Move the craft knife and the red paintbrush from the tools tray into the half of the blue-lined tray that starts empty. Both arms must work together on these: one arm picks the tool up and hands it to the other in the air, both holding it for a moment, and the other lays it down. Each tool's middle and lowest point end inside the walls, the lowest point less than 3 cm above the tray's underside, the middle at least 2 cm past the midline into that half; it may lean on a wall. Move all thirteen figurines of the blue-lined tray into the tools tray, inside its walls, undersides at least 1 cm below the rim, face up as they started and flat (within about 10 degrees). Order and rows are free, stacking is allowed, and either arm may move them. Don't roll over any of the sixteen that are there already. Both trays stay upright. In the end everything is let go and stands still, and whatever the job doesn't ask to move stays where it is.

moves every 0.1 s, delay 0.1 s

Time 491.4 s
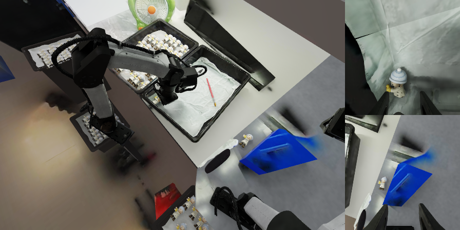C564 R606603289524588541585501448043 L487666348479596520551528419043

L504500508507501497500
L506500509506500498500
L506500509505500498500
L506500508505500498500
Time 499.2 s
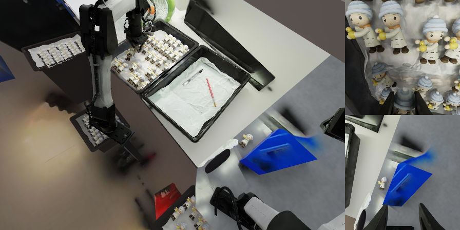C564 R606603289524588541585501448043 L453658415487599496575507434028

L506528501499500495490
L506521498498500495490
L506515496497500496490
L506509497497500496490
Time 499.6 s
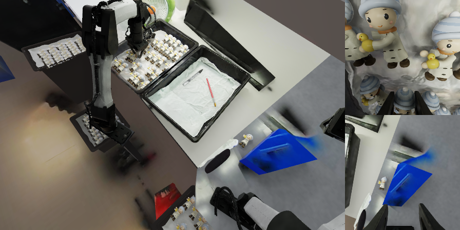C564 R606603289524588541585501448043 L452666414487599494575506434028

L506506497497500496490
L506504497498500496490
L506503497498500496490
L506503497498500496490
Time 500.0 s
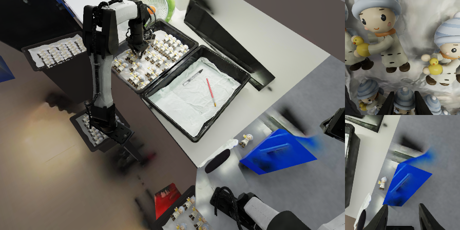C564 R606603289524588541585501448043 L452667414487599494575506434028

L506502497498500496490
L505502497498500496490
L503501498498500497490
L502501498
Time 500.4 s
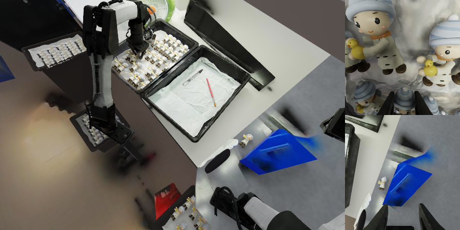C564 R606603289524588541585501448043 L453668414489599493575503434028

hold
hold
hold
hold
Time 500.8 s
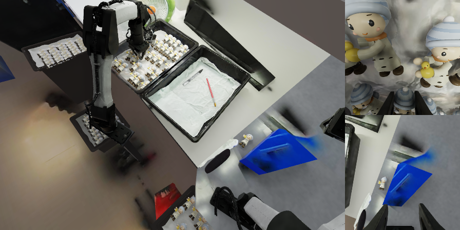C564 R606603289524588541585501448043 L454668414491599492575502434028

L499499500500500500514
L499499500500500500506
L499499500500500500505
hold
hold
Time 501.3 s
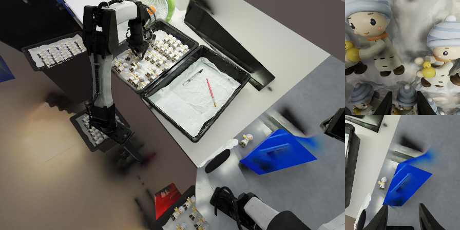C564 R606603289524588541585501448043 L454668414491599492575501434034

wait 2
L499491493497500501500
L498483488494500502500
L501466491497499500500
L505452497500498498500
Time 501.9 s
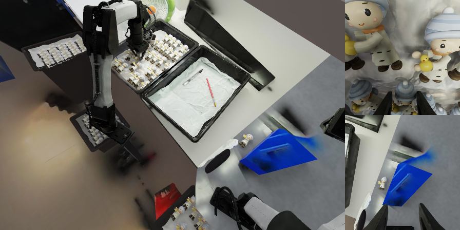C564 R606603289524588541585501448043 L453666413490599490575500434034

L508442491507497493500
L509435483513495489500
L507429468515493487540
L506424463518492485540
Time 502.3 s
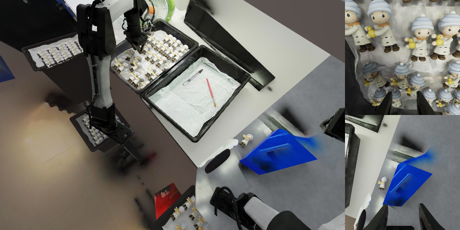C564 R606603289524588541585501448043 L455653411496600495576500435043

L505427462519491485540
L505433461518491485521
L505437463517491486511
L505438464517491486500
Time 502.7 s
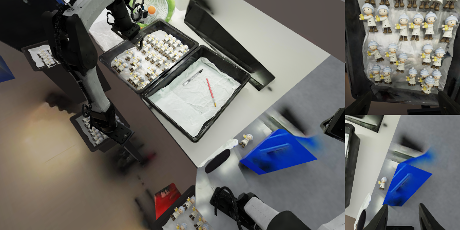C564 R606603289524588541585501448043 L454631398509599513580501440093

L504442465516492487500
L504446464515493488500
L504455469513495490500
L504461474512496491500
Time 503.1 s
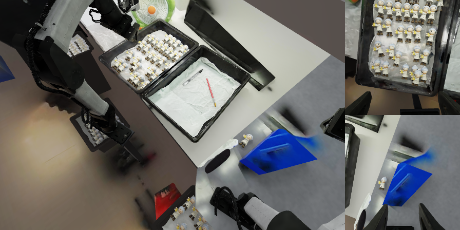C564 R606603289524588541585501448043 L454612386518593532584502445093

L505469483510497493500
L505474489509498494500
L504479494508498495500
L503481497507498495500
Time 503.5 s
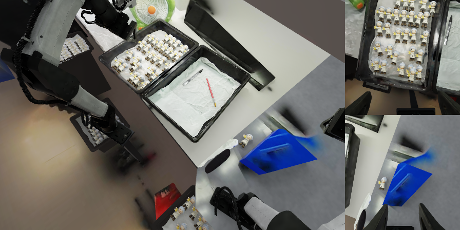C564 R606603289524588541585501448043 L455608382520591535584502446093

L503482498507498495500
L503482499507498495500
L503482499507498495500
L503482499507499495500
L503483499507499496500
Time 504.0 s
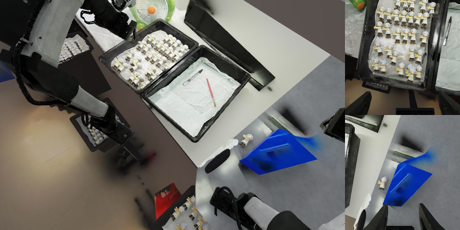C564 R606603289524588541585501448043 L455606381521590537585502447093

L503488501505499497500
L503495503503500498500
L503499505
L502500505
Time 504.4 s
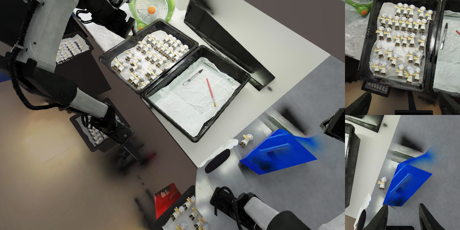C564 R606603289524588541585501448043 L455603380523588541585502447093

L502501504
L501501504
L501502503
L500502501
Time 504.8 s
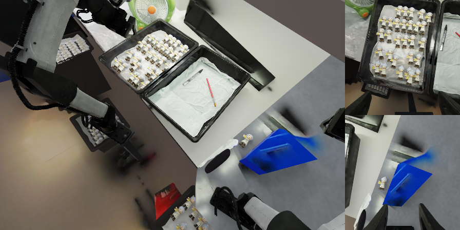C564 R606603289524588541585501448043 L455603381524587542585502447093

L500503500
L500503500
L500503500
L500503500
L500503500
L500503500
L500503500
L500502500
hold
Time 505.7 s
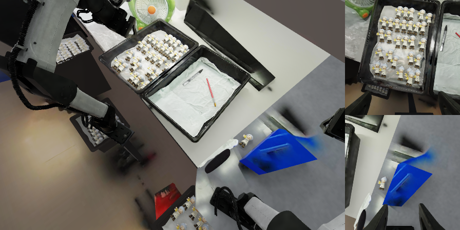C564 R606603289524588541585501448043 L456603381524587542585502447093

hold
hold
hold
hold
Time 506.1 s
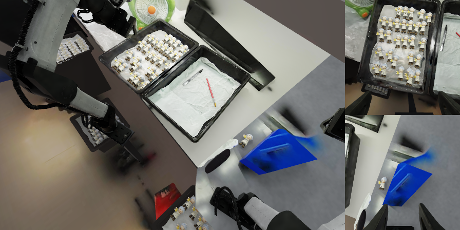C564 R606603289524588541585501448043 L456603381524588542585502447093

hold
hold
hold
hold
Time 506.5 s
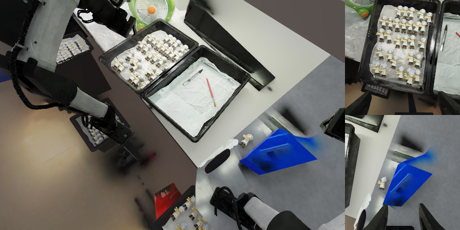C564 R606603289524588541585501448043 L456603381524588542585502447093

hold
hold
hold
hold
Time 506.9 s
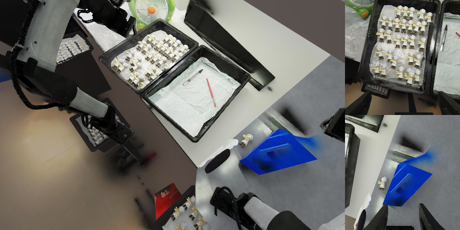C564 R606603289524588541585501448043 L456603381524588542585502447093

hold
hold
